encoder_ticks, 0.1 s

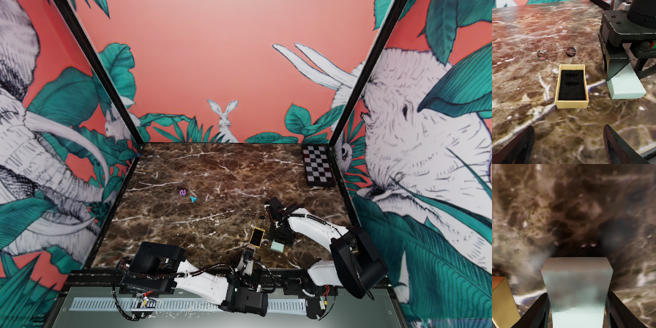R joints 33 77 38 -50 1 50, 158 -200 19, 0 0 -100, -29 -96 0, 51. L joints -100 113 59 -18 -64 -70, 87 -78 51, 86 -29 -43, -32 -95 -1, 70. Camera -132 -54 874, 64 0 -77, 1 -100 1
2423,2927,2476,1476,2054,2619,51,909,3337,2721,1842,1316,1252,70

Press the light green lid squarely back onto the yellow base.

2423,2927,2476,1476,2054,2619,44,909,3337,2720,1842,1316,1252,70
